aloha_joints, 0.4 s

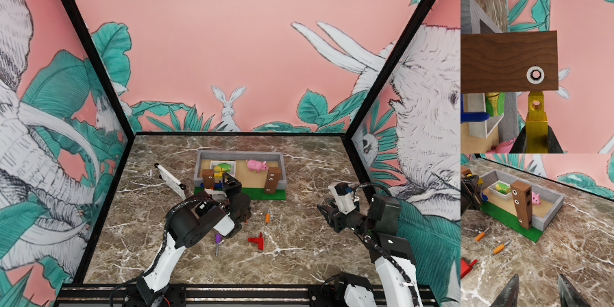R joints -13 40 35 -34 -38 -27, 245 -257 192, 73 45 -51, 52 -85 0, 42. L joints -53 127 54 76 -71 -86, 405 80 122, 93 38 1, -1 -2 100, 18. Camera -106 61 884, 64 0 -77, 1 -100 1
[-0.925, 2.211, 0.935, 1.335, -1.245, -1.493, 0.20, -0.225, 0.690, 0.608, -0.602, -0.656, -0.471, 0.47]

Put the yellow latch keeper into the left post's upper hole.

[-0.898, 2.185, 0.888, 1.354, -1.219, -1.498, 0.18, -0.225, 0.690, 0.608, -0.602, -0.656, -0.471, 0.47]
